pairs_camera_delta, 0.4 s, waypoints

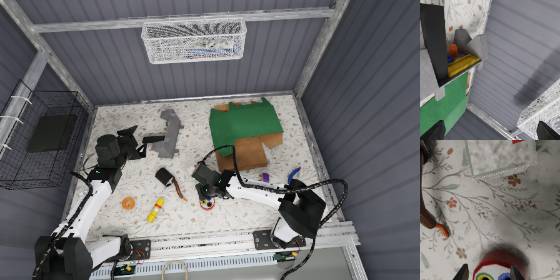R -28 215 923, -33 32 89, 89 -22 41, 37. L -281 -15 882, 27 -55 79, -30 -83 -47, 83. Camera 962, -1 -51 -86

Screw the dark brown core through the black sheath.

R: position x=-58 y=+2 z=-8 rotation rx=+4.2 ry=-16.2 rz=-12.7 grip=-1 | L: position x=+3 y=-14 z=-4 rotation rx=+4.0 ry=+1.0 rz=+0.5 grip=-1
